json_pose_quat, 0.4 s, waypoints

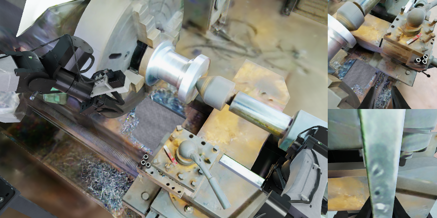R 416 -348 138, -1 4 -100, -100 2 1, 26. L 347 89 256, 36 -64 -68, -87 -49 0, 25. Camera 81 -231 925, 42 28 -86, 56 -83 0
{"right": {"position": [0.416, -0.348, 0.138], "rotation": [0.010, -0.698, 0.715, 0.017], "gripper": 0.026}, "left": {"position": [0.347, 0.089, 0.256], "rotation": [0.204, 0.791, -0.462, 0.345], "gripper": 0.025}}

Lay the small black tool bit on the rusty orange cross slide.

{"right": {"position": [0.414, -0.288, 0.141], "rotation": [0.011, -0.700, 0.714, 0.020], "gripper": 0.000}, "left": {"gripper": 0.026}}
